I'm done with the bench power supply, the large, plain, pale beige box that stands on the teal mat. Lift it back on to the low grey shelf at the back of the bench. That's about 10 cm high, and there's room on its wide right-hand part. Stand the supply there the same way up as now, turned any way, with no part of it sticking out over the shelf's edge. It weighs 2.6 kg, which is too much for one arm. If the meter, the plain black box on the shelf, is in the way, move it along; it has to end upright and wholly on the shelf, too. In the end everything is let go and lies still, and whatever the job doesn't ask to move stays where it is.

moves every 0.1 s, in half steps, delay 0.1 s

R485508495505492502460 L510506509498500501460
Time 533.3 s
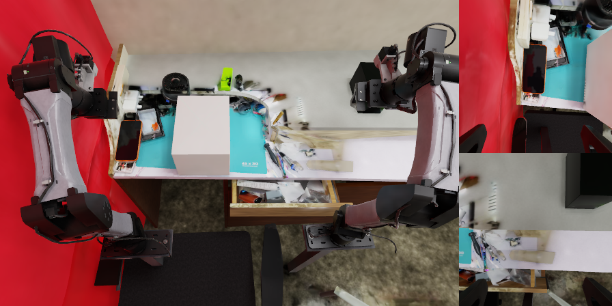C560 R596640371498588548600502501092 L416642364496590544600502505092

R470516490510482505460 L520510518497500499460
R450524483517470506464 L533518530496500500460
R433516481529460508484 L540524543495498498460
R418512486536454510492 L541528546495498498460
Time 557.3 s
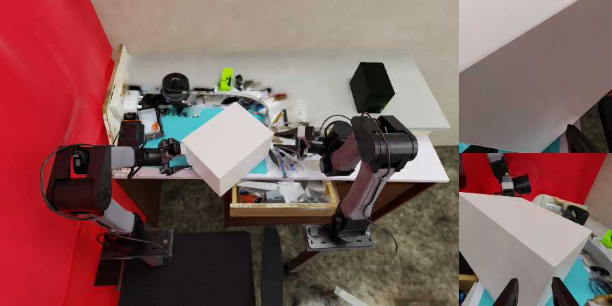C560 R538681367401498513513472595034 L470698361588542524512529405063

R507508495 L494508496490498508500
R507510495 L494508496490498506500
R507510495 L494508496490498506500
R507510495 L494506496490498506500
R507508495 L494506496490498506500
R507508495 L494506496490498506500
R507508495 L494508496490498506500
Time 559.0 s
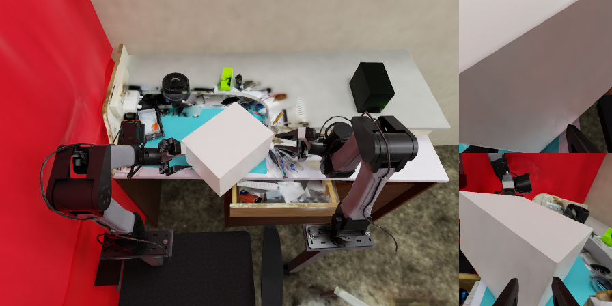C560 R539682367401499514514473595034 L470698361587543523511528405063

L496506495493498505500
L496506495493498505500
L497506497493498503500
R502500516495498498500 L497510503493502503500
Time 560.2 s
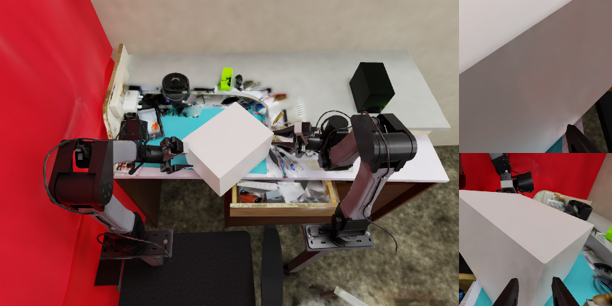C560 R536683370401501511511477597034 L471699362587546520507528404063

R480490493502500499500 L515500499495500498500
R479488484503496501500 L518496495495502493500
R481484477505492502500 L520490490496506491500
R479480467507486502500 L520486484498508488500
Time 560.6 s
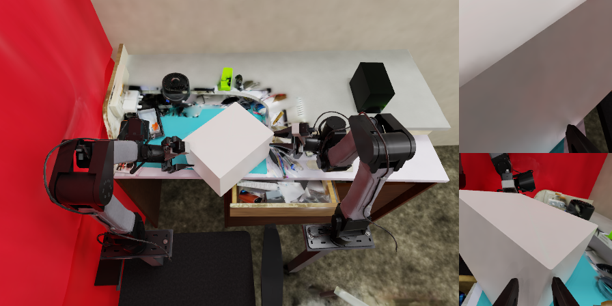C560 R535683370401501512511477597034 L472699363586546520508527404064

R473476457510480503500 L522482479499508485500
R471478447510480503500 L517482472499506485500
R469478437510478503500 L513482467496504484500
R467478429509476501500 L507484463496504484500
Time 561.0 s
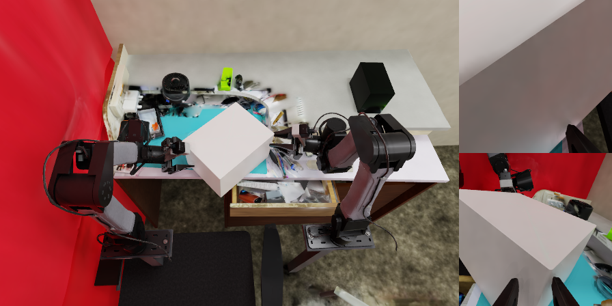C560 R535683369401501513513476596034 L472699361586546521508528404064

R466478427507474502500 L504484464494502485500
R466480427507472502500 L500484466494500485500
R464482428507472502500 L499486468495500487500
R467482436507472502500 L500486478495500487500
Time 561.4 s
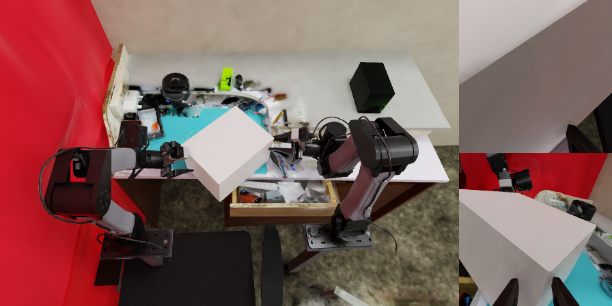C560 R534683365401501513512477596034 L471699357587545522510527404064

R468482444508472503500 L503484486495502487500
R474484459507474502500 L507486495496502489500
R475486469505478502500 L509486501496504491500
R480488480503482503500 L507490508495504493500
R483490489503486501500 L507494512496502495500
R485490495503488501500 L508494514
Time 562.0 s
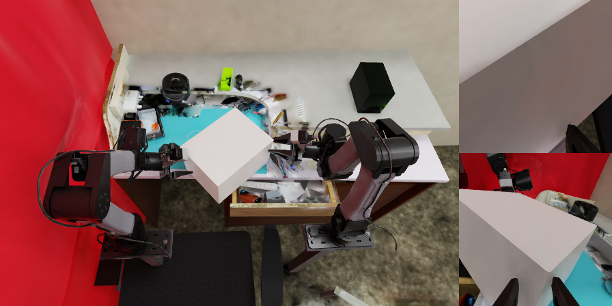C560 R534683364401501513512476596034 L471699356587545521510526404064

R489492500501490502500 L505496518499502498500
R491492505501492502500 L503498520
R495494508500494500500 L503500520500500500500
R495492508 L502500521
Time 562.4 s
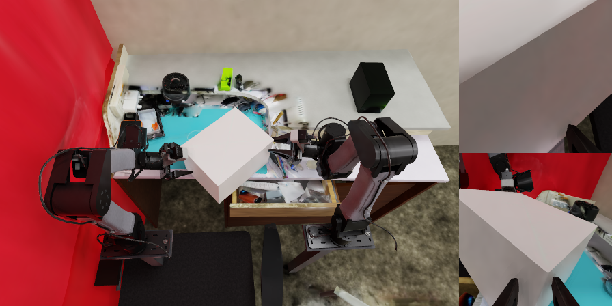C560 R534684365401501512512477597034 L471700357587545520510523403064

R497490510501498502500 L495498519503498503500
R497488510 L489496517503498503500
R497488510 L487496518
R497488508 L487496518
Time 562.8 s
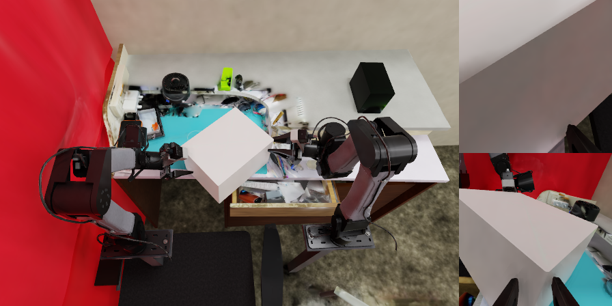C560 R534684365401501512511477597034 L471700357587545519509524403064

R497488508 L489496517501496504500
R497488508 L489498517
R497488508 L489498517501494502500
R497488508 L489498517501494502500
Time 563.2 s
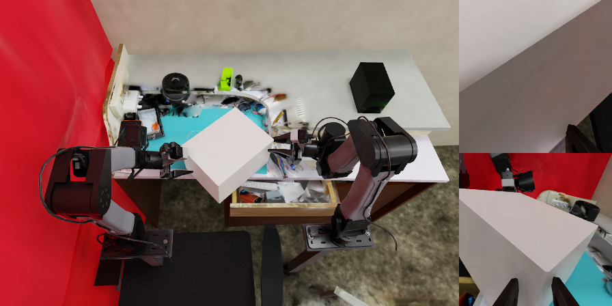C560 R534684365401501511511477597034 L471699357587545519509524403064

R497488508 L489498517501494502500
R497490508 L489498517501494504500
R497490508 L489498517501494504500
R497490508 L489498517501494502500
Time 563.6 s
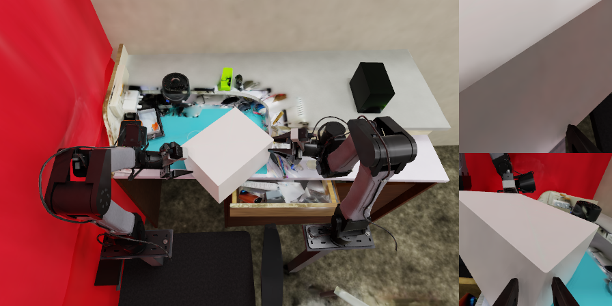C560 R534683365401501510510479597034 L471699357587545519509524403064

R497490508 L489498517501494502500
R497490508 L489498517503494503500
R497490508 L489498517501494504500
R497492508 L489498517501494502500
R499492509 L489498517501494502500
R499492509 L489498517501494502500
R499492509 L489498517501494502500
R499492509 L489498517501494502500
R499492509 L489498517501494502500
R501492504501506497500 L497492508505496502500
R502492499497510497500 L508486499509498501500
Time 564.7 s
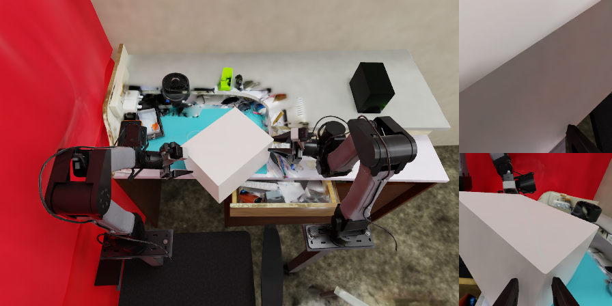C560 R534683365400501510509479597034 L471699357587545519509524403064

R501492497494512496500 L513484501511500500500
R504496499493514494500 L515484507513500499500
R493502481494502496500 L526474496515512488500
R481504462497490497500 L535464485518520480500
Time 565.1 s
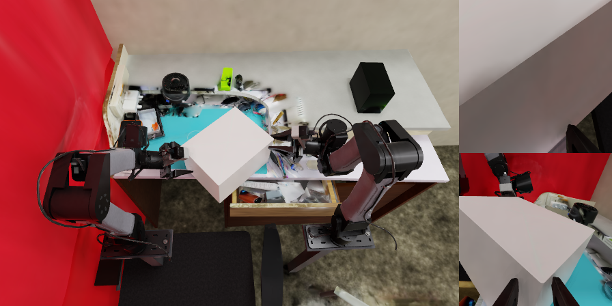C560 R534680365401502512512479597034 L471699357586547521509526404064

R471498447502478499500 L540452476520526473500
R460490434507470502500 L549440471522532468500
R458480424514462503500 L550436468523534465500
R455468415521456505500 L552432467526536462500
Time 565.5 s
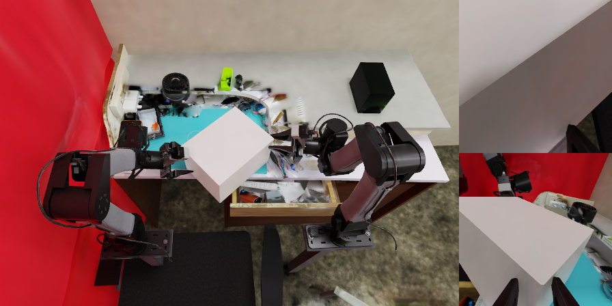C560 R534680365401502513512479597034 L471699357586547521509526404064

R451458410526454505500 L549426466532534460500
R447450405530452506500 L545422466535536457500
R444444404534452506500 L543422466539534455500
R445442406534452506500 L541422467541536456500
R445442406534454506500 L540420465543536456500
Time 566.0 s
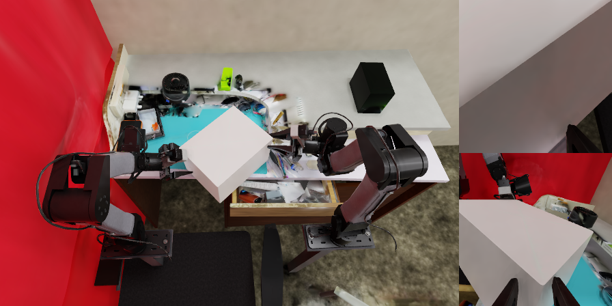C560 R532677364401501511510474596035 L471699356587542524511531405065

R445444407533454507500 L538420466546536457500
R447444411531456508500 L537418467549538455500
R446446416530458506500 L537418467552538457500
R447450417528460506500 L537416469553540460500
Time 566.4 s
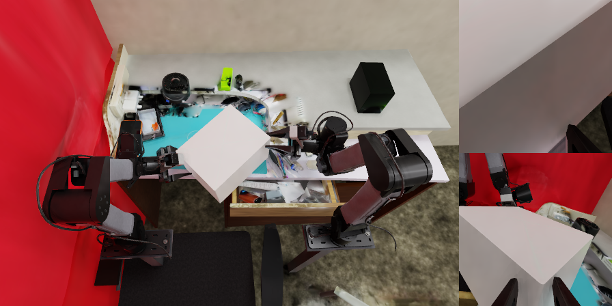C560 R529672361400499507507468594035 L470698355589535528514537408065

R450452419526462505500 L535416469554540462500
R454458424522464507500 L539416472555542464500
R455460427521466505500 L539416472555544466500
R456464431521468505500 L540416476556544468500
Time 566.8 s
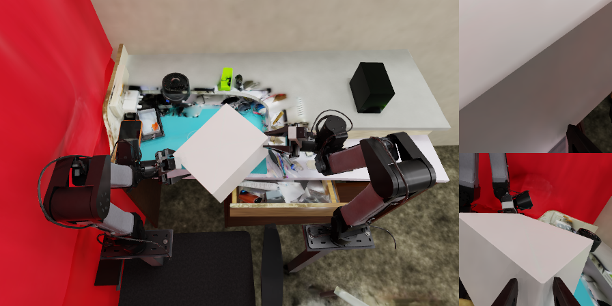C560 R527668359400497504504463593035 L469698354591529531517542411065

R457464433519470505500 L540416476557544470500
R460466434519470505500 L541416478560546473500
R461468436519470504500 L542416480561546475500
R462470435517472504500 L542416482562546478500
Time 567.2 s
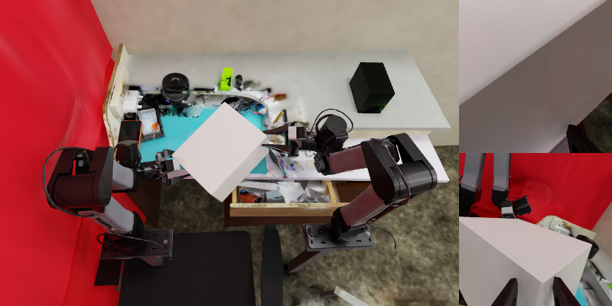C560 R526665359400496503504460591035 L469698355592523531518543412065

R462472435517472504500 L541414484565546479500
R466476438514474503500 L543414488568546482500
R466478440514476503500 L546414491570546482500
R469480446511478502500 L548416497571546484500
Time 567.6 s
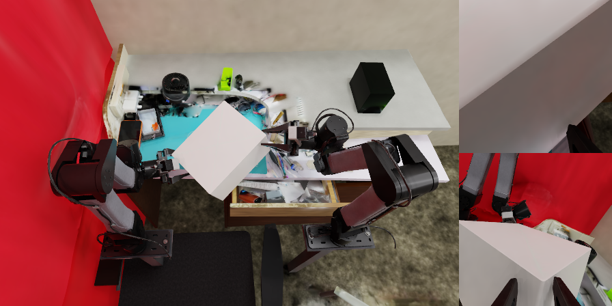C560 R525663358400494502504456590035 L470698356593519530518546413065

R472482449511480502500 L551418500573546485500
R473486452510482503500 L555418505572544487500
R477488457507484502500 L558420506572544487500
R481492460506486500500 L560422507569542491500
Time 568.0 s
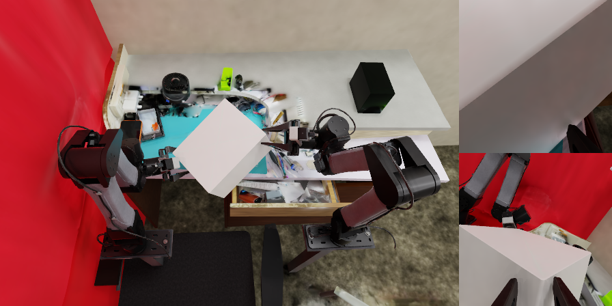C560 R525660357400492502505452588035 L472698359595515528517550415066

R500500500500500500500 L500500500500500500500
R500500500 L500500500500500500500
R497502497 L499496485
R494500496 L503494486
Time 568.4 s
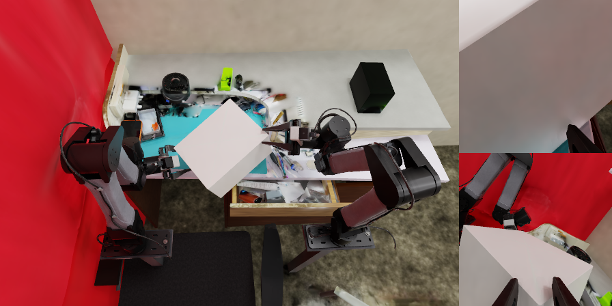C560 R525660357400492501504452587034 L471699360595515528518549415065

R497502497 L501494487
R497504499 L500496489
R497504499 L500498489
R497504499 L500498489
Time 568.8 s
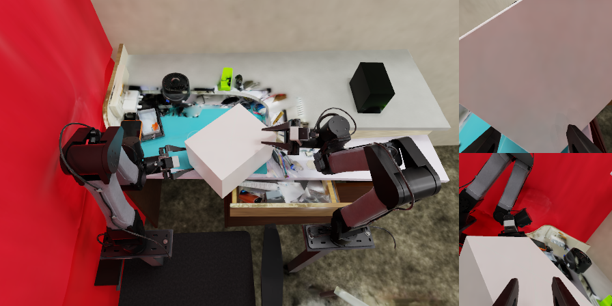C560 R525660357400492500504451587034 L471698359595515527517550415065

R497506497 L500498489
R497506497 L500500489
R521506516497504499500 L494496490499500503527
R545508534495506498500 L486492490496500506527
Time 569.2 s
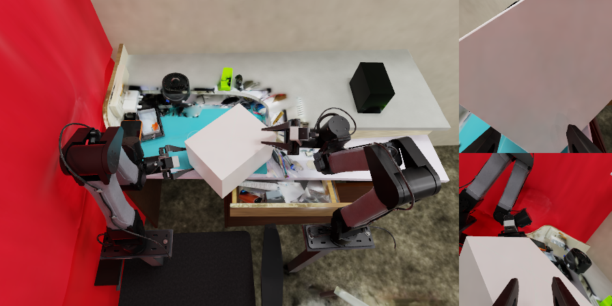C560 R525659357400492500504451587034 L471698359595515527517550415077

R565512548492508497500 L489488494493500509514
R573518551490510497500 L493492498489500511500
R557516532490504497500 L494502496486498509500
R550520524490504497500 L499510496483498511500
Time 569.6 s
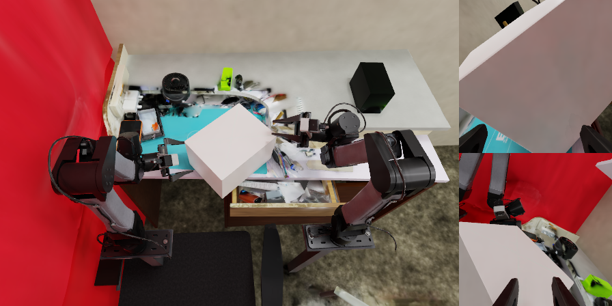C560 R536661367401493508510453588034 L471694359595518525513550415091

R547522523490506497500 L503510501482496515500
R537534518488510496500 L505504509486496518500
R527544513485514495500 L509502507486496518500
R509562501483516494500 L510504505484496519500
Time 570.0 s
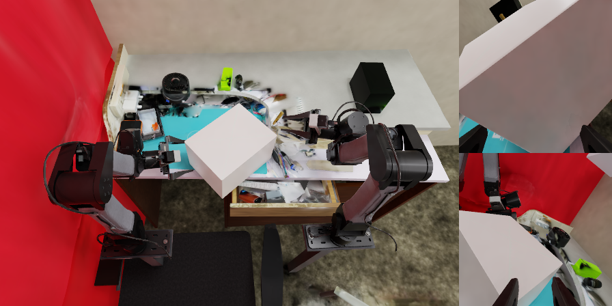C560 R542663370401495513513453587034 L472694360594525524510546412091

R504574494479518495500 L508508503485494516500
R501578491479522495500 L508506503489494515500
R500562494483520496500 L503506503492494512500
R499556496486516497500 L502502506494496511500
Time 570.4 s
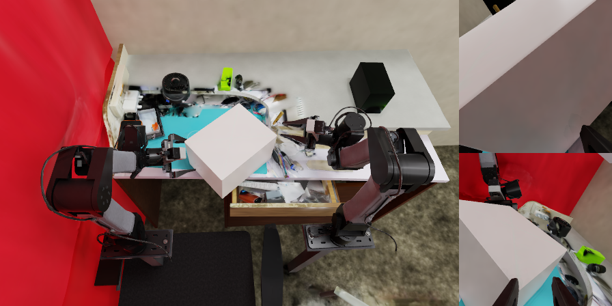C560 R542671370402498519519458589034 L474694360592532522508541409091

R496552495486514497500 L501500508495496508500
R495552491486512497500 L501498508497496508500
R494548490489510498500 L500498506498496507500
R494542490490510497500 L500496506498496505500
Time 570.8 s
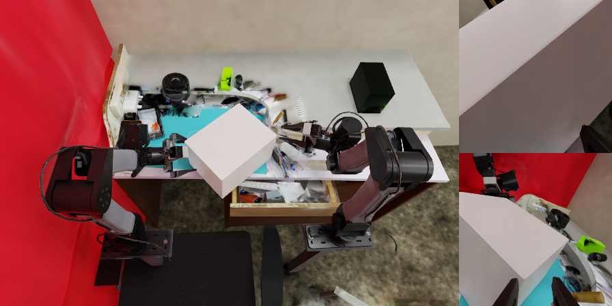C560 R542675370403499524522461589034 L474695360591535522507539408091

R494540490493508498500 L500496506500496504500
R491534488495506498500 L498496507
R491534488495504498500 L498496507
R491528486497504497500 L498494507
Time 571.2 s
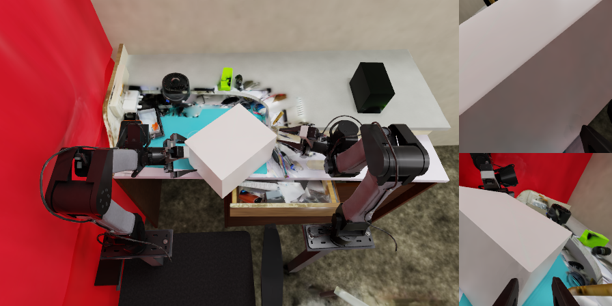C560 R541678370403500525524463590034 L475695360591536522507539408091

R495524487 L498494507
R498522488495504498500 L498494507
R499522487495504498500 L498494507
R499522487495504498500 L498494507
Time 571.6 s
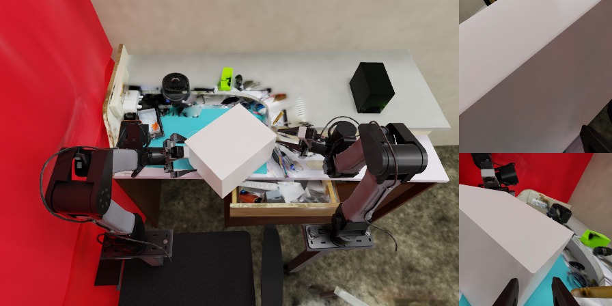C560 R540679370403500526524462589034 L474695360590537522507539408091

R499522487495504498500 L498494507
R499522487496504500500 L500494504
R499522487495504498500 L499498503
R499520487493502498500
R499518485493502498500
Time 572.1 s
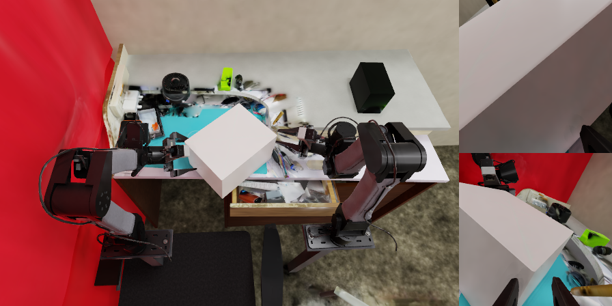C560 R540679370403500526524461589034 L474694361590537523507540408091

R499518485493502498500
R499518487493502498500
R499518485493502498500
R499518485493502498500
R499518485493502498500
R499518485493502498500
R499518485493502498500
R498514490
R499508496
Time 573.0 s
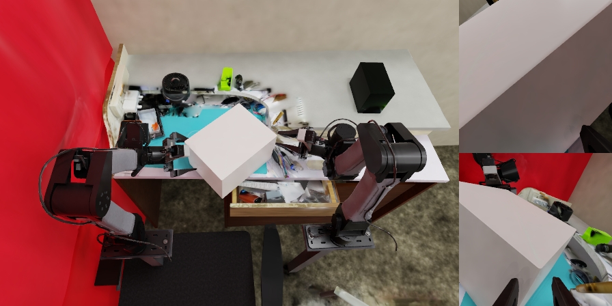C560 R540681368404501526524463590034 L474694361590537523508539408091

R499504498
R499504498
R499504498
R501504497
R501504497
R501504497
R501504497
R501504497
R499504498
